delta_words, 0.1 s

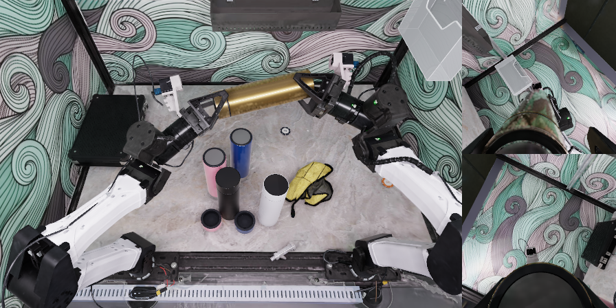R 143 447 481, -88 -20 43, 1 90 44, 64. L -27 453 440, 78 -32 54, 7 -81 -58, 88. Camera 858, -1 83 55, 100 1 0

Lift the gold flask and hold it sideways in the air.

R right 2 up 1 near 4 tipaway 1 close 17 L left 2 down 15 near 1 tipaway 18 ccw 2 tipleft 11 open 1
